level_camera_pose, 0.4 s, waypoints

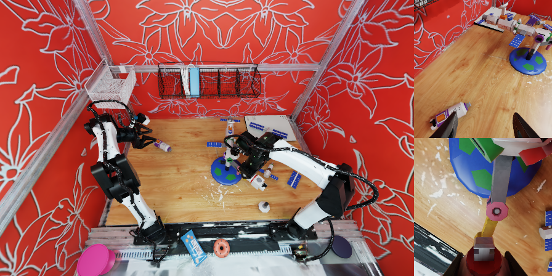R 191 711 375, -9 100 2, 72 5 69, 46. L -257 600 513, 74 50 44, 50 2 -87, 61. Camera 863, 0 77 64, 100 -1 0
R548678344491600502572505569046 L436650378574550544550502413061

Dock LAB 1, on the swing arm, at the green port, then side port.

R553678349493600505567500575000 L436650378575551543549502413062
